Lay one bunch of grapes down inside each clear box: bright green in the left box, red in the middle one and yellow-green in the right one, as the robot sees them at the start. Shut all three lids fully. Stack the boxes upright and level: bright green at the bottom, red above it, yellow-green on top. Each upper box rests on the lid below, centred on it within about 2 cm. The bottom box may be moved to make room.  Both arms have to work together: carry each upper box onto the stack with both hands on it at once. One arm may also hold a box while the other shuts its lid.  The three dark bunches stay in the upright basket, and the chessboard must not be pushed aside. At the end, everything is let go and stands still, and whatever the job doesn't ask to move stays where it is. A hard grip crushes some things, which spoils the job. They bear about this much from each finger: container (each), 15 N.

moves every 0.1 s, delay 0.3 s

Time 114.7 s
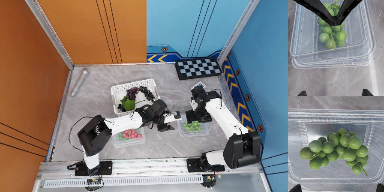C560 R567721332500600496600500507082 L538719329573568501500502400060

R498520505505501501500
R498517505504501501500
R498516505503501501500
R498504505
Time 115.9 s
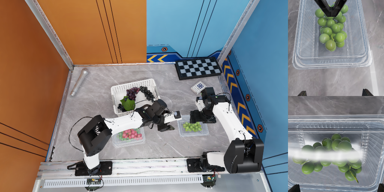C560 R574721335486599503599514500086 L538719329573568501500502400060

R506490507508491538500
R495487502508492525500
R490486500506494517500
R489487498504497510500
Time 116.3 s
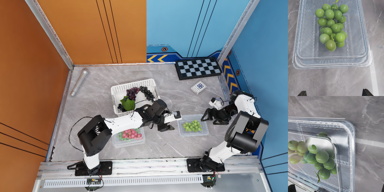C560 R586724336447585495585553495095 L538719329573568501500502400060

R492489498502499508500
R494491499501501506500
R495492499501501506500
R496493499500502504500
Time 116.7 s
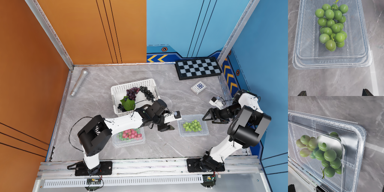C560 R585723337436577495577564504095 L538719329573568501500502400060

R498496499500501503500
R499498499
hold
hold
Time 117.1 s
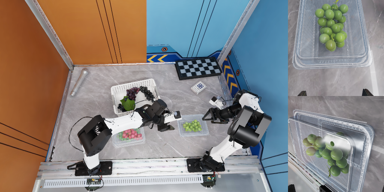C560 R584721336433574496574567504095 L538719329573568501500502400060

hold
hold
R498507501 L503511501
R496514503500501499500 L506522503500499500500
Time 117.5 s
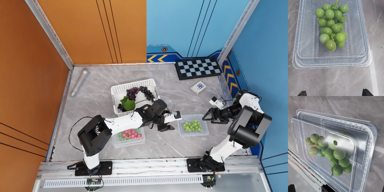C560 R584720336432573496573568504095 L538719329573568501500502400060

R494519503 L510535504500498500500
R494523502 L511544504500497500500
R494521503 L509541503500497500500
R495521503 L506536501
R495522503 L505530500
R495519502 L504520498
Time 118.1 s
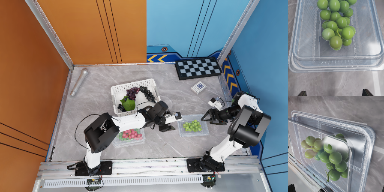C560 R583724336432573496573568503095 L540729331572569503502501400060

R495514502 L503514496
R495509503 L503508495
R495506502 L503507494
R490505500 L506507494
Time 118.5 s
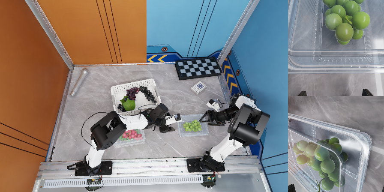C560 R582729336432573496573568503095 L541737333573569504504502400060

R485504499 L511507494
R482502499 L515504495
R482499500 L517501496
R486496500501502500500 L514498496500500498500
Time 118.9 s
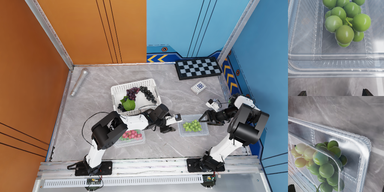C560 R581730337432573496573568503095 L543737333573568505504502400060

R488495498500502501500 L511498497501500497500
R490496497499502502500 L509498497501500497500
R490496497499502502500 L509497497501500497500
R489495496499501503500 L511494497502501495500
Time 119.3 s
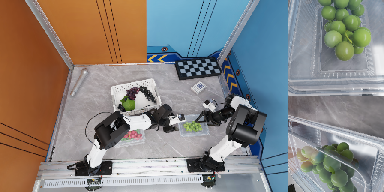C560 R577730336432573495573568502095 L547736333574567505504503400060

R488494495498501504500 L513492498503501494500
R487493494498501504500 L515490498503501493500
R485492493497501505500 L517488498504502492500
R485492492497501505500 L517487499504502492500
